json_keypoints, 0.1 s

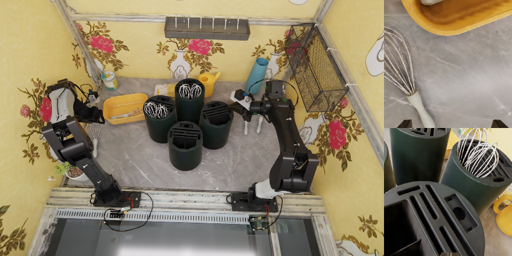R 340 -183 259, 34 82 -45, 94 -26 24, 1. L 321 435 148, 13 -17 -98, -12 -98 16, 61. Camera -199 -27 941, 53 1 -85, 3 -100 1
{"right": {"points": [299.1, -281.5, 313.4, 330.2, -180.1, 256.3, 349.7, -185.4, 261.3]}, "left": {"points": [305.6, 455.9, 264.8, 316.5, 395.4, 154.1, 326.0, 474.5, 141.2]}}

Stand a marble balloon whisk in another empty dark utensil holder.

{"right": {"points": [300.0, -296.7, 313.1, 320.0, -191.8, 257.5, 341.1, -195.8, 261.8]}, "left": {"points": [308.4, 471.4, 253.8, 316.3, 422.2, 137.3, 312.7, 503.6, 131.3]}}
